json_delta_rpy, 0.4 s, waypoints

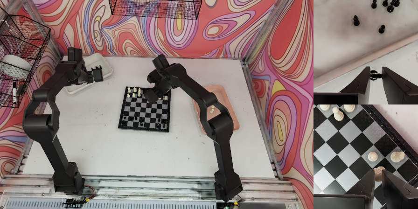R 429 -28 85, 26 25 -94, 70 -71 0, 6. L 489 341 95, 50 10 -86, 21 -98 0, 10. Camera -92 -19 848, 51 0 -86, 3 -100 2

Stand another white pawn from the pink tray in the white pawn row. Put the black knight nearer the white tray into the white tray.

{"right": {"position": {"x": 16.1, "y": 45.0, "z": -15.5}, "rotation": {"roll": -0.1, "pitch": 0.1, "yaw": 5.0}, "grip": 0.00}, "left": {"position": {"x": 64.3, "y": 75.4, "z": -30.0}, "rotation": {"roll": 0.5, "pitch": -0.8, "yaw": -0.4}, "grip": 0.00}}
